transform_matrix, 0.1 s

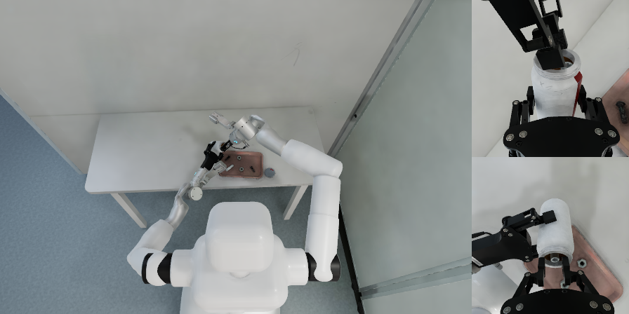R 562 48 161, 29 33 -90, 76 -65 0, 21. L 589 84 108, 90 -44 4, -29 -67 -69, 52. Camera -147 31 1257, 51 -3 -86, -1 -100 2
right matrix: 0.583 0.760 0.287 0.562 0.684 -0.650 0.330 0.048 0.438 0.004 -0.899 0.161; gripper: 0.021
left matrix: -0.330 -0.291 0.898 0.589 -0.603 -0.667 -0.437 0.084 0.726 -0.686 0.045 0.108; gripper: 0.052

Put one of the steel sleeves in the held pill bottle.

right matrix: 0.587 0.758 0.286 0.561 0.680 -0.653 0.335 0.046 0.440 -0.002 -0.898 0.161; gripper: 0.025
left matrix: -0.328 -0.290 0.899 0.589 -0.604 -0.667 -0.435 0.084 0.726 -0.686 0.044 0.108; gripper: 0.012
